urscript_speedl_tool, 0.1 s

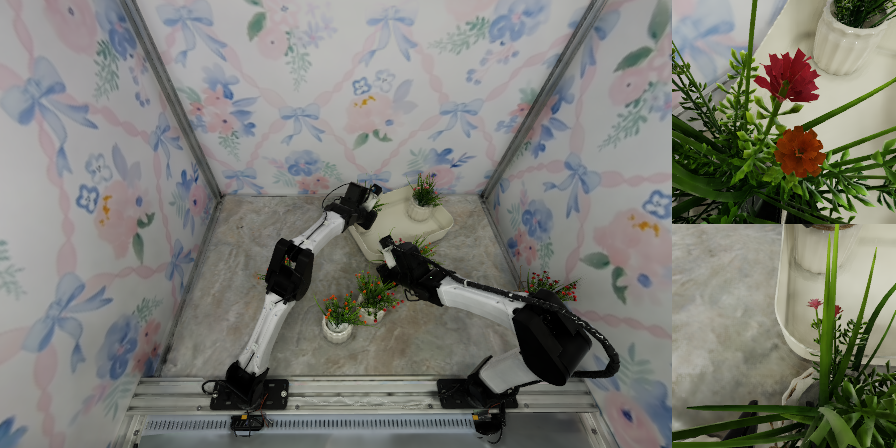R 158 793 450, -33 71 62, 89 1 46, 30. L 130 787 668, 52 65 55, 72 0 -69, 10. Camera 884, 0 78 62, 100 0 0

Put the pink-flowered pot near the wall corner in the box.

speedl(in_tool([0.000, 0.000, 0.000, 0.00, 0.00, 0.00]), a=5) # right
rq_move(174) # right
speedl(in_tool([-0.005, 0.002, 0.001, 0.00, 0.00, 0.00]), a=5) # left
rq_move(255) # left
